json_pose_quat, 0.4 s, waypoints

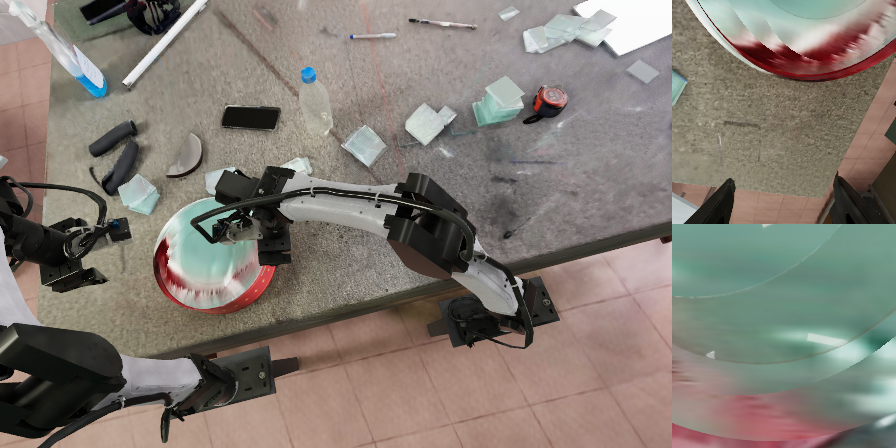R 259 135 58, -1 30 -95, 100 -7 -3, 91. L 262 439 182, 0 0 -100, -98 -18 0, 68. Camera -1 -12 776, 35 0 -94, -23 -97 -9
{"right": {"position": [0.259, 0.135, 0.058], "rotation": [0.113, -0.725, -0.672, -0.099], "gripper": 0.091}, "left": {"position": [0.262, 0.439, 0.182], "rotation": [0.001, 0.767, -0.642, -0.001], "gripper": 0.068}}

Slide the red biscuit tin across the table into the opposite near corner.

{"right": {"position": [0.256, 0.130, 0.087], "rotation": [0.117, -0.721, -0.675, -0.106], "gripper": 0.090}, "left": {"position": [0.263, 0.439, 0.182], "rotation": [0.001, 0.766, -0.642, 0.000], "gripper": 0.090}}
